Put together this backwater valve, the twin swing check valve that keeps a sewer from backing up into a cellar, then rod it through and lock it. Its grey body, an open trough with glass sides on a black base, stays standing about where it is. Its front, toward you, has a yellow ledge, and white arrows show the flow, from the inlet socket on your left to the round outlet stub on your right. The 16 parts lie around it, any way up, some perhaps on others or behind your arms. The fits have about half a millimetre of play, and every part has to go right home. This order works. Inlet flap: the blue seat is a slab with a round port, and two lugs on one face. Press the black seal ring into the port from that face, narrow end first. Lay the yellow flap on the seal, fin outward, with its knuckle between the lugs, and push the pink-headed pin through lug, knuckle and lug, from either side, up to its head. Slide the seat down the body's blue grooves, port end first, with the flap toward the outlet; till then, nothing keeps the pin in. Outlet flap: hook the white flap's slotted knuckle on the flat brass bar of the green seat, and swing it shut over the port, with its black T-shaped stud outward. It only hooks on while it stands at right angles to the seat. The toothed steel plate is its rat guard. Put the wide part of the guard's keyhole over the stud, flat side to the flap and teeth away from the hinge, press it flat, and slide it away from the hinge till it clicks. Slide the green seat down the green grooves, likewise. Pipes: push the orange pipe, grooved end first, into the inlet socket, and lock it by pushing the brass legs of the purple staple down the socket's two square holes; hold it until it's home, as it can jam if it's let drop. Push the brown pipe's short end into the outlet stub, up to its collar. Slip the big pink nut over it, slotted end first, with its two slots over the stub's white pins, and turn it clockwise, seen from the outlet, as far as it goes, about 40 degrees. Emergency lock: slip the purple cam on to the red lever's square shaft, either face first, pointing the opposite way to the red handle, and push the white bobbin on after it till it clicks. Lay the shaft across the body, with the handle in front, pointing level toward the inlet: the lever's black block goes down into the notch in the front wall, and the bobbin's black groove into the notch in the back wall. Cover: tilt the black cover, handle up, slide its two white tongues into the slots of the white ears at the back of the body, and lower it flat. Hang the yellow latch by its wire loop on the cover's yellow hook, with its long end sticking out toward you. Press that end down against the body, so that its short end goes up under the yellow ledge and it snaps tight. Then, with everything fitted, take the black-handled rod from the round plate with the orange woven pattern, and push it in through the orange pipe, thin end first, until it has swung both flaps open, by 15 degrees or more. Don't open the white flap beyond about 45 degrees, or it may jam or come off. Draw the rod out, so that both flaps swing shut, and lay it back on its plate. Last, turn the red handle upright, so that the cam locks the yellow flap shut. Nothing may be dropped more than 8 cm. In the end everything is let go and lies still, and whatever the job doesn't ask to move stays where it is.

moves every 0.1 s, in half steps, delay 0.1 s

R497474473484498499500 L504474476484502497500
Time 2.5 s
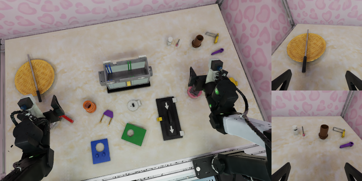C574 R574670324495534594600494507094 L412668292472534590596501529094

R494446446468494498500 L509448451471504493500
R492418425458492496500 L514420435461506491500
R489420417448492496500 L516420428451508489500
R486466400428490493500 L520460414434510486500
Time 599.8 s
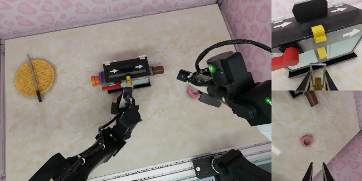C574 R561640297499588548532454583017 L494676302503540592599513491022

L524436523523488476490
L523442519520492481490
L523448517517494483490
L524450515517496485490
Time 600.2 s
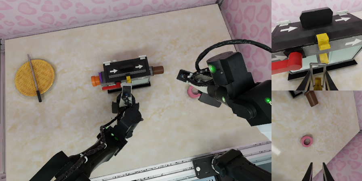C574 R561640297499588548532454583017 L494674303501536593600509496022

L522456512515498486490
L511474508510498492490
L503488505505498497490
L500496502
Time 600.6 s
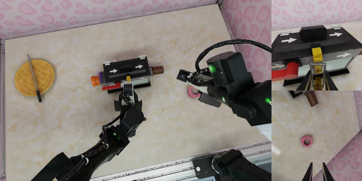C574 R561640297499588548532454583017 L497668305501529596600503498022

hold
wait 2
L499502504
L499502508
L498502510
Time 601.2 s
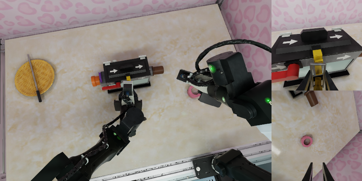C574 R561640297499588548532454583017 L497667305500528596600502499022

L498504510498500502490
L499506508
L498508510
L501508508
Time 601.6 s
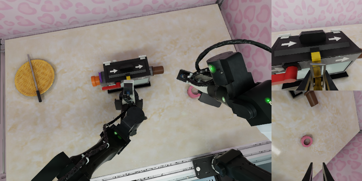C574 R561640297499588548532454583017 L498667306501528596600502499022

L503506507
L501504504
L501504504
L499504506
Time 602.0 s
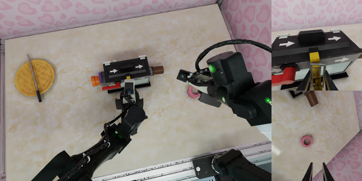C574 R561640297499588548532454583017 L498667307500528596600502499022

L496504509498500500490
L496504509
L496504511
L496504511
L496504511
L496502511
L496504511
L496504511
L496504511
L496504511
L498504512
L496504511
L496504511
L496504511
L496502511
L496504511
L495504505
L494504499
L494504499
L493504493498502502490
L492504486
L490506486
L488506490
L487506495
L487504495
L489504496
L491504492
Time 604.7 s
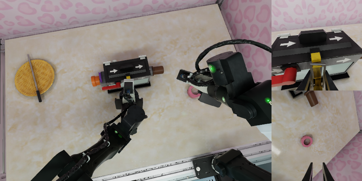C574 R561640297499588548532454583017 L498668307500528596600502500023

L493504493
L494504491
L494504491
L493502493
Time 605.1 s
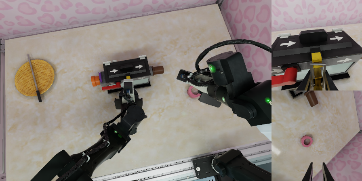C574 R561640297499588548532454583017 L497668307500528596600502500023

L495498495
L496498497
L498496498
L500494500
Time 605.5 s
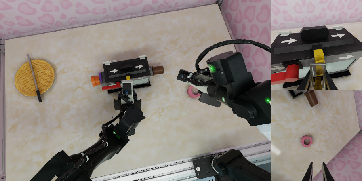C574 R561640297499588548532454583017 L497669306501529596600502499023

L500496500
hold
hold
hold
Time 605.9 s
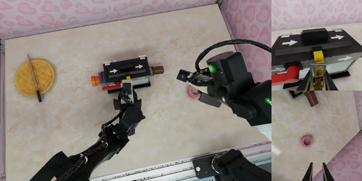C574 R561640297499588548532454583017 L497668306501529596600502498023

L504502501
L506502501
L505502505
L502500509500496500490
L504498509
L506498509
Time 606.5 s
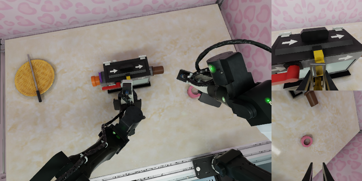C574 R561640297499588548532454583017 L497668306501529596600503498023

L510496510
L512496510502498498490
L510498512
L506500511
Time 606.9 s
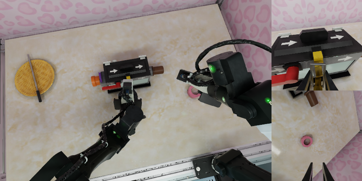C574 R561640297499588548532454583017 L497668306501529596600503498023

L506500513
L505500515502496498490
L505500515
L503502515
L504504513
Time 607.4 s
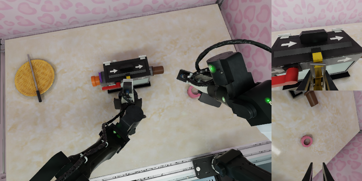C574 R561640297499588548532454583017 L497667307501529596600502498023

L504504513
L504504513
L504504513
L502504511
L499504506
hold
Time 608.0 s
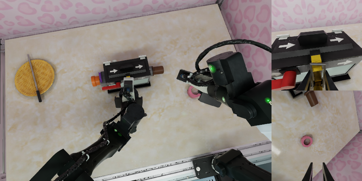C574 R561640297499588548532454583017 L498668308500529596600502499023

hold
hold
hold
L502502498498496500490
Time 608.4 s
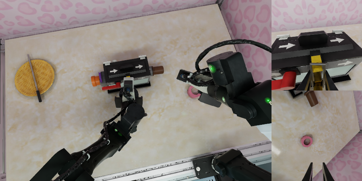C574 R561640297499588548532454583017 L497668308500528596600502500023

L503502496498492500490
L503504496498490500490
L501504496496488499490
L501504494496488499490
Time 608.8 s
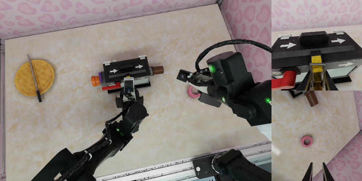C574 R561640297499588548532454583017 L497668309496528596600502504023

L501506494496486501490
L499506494496488501490
L497508495496488501490
L499510494496490499490
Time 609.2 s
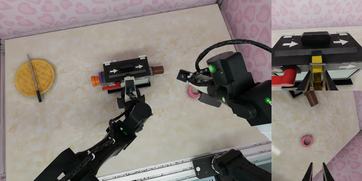C574 R561640297499588548532454583017 L497668309489528595599502511023

L499510494496490501490
L499512494496490501490
L499514494496492501490
L497516495496494501490
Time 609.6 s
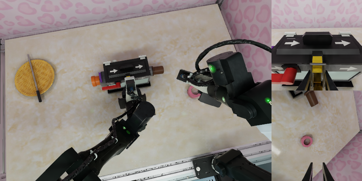C574 R561640297499588548532454583017 L497668309484528595599501516023

L497520495
L499520494
L499518494493502503490
L499518494493502503490
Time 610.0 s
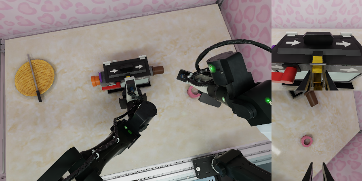C574 R561640297499588548532454583017 L497668309482527594598501519023

L499518494493502503490
L499518494493502503490
L499518494493502503490
L499518496493502505490
L499518496493502505490
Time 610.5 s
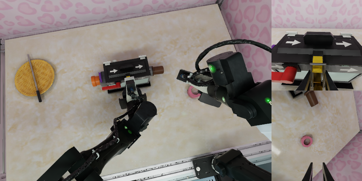C574 R561640297499588548532454583017 L497668309482527594598500519023

L499518496493502505490
L499518496495502505490
L499516496495502505490
L499516496495502505490
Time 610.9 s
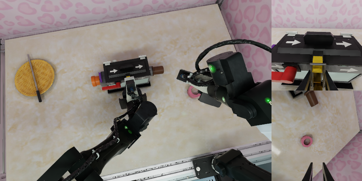C574 R561640297499588548532454583017 L497668309482527594598500519023

L499516496495502505490
L499516496495502505490
L497516495495502505490
L497514495495502505490
hold
L496502497
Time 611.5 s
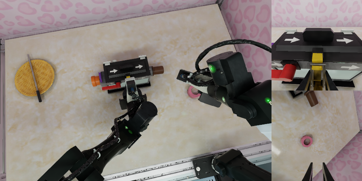C574 R561640297499588548532454583017 L497669309481529594598501519023

L496504497
L496502497
L496502497
L496502497
L496502497
L496502497
L496502497
L496504497
L498502498498500500514
L502502498500500500512
L502500498500500500508
L507472507510496492500
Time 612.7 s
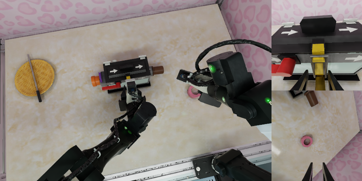C574 R561640297499588548532454583017 L497675307482534592598508516033

L512452514517494487500
L511446516521494486500
L512440512521494484500
L513440506521496484500
